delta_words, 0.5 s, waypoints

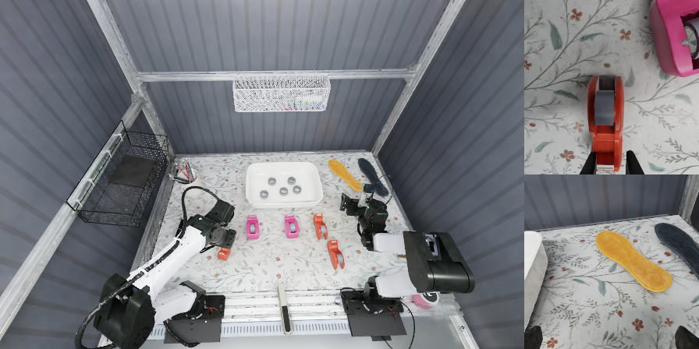R 382 772 504, 4 32 95, 99 10 -7, 96. L -153 790 328, 7 96 27, 96 1 -27, 22. Camera 886, -1 77 63, 100 1 0

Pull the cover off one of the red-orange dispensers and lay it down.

L right 2 down 17 near 12 tipnear 3 ccw 1 close 1
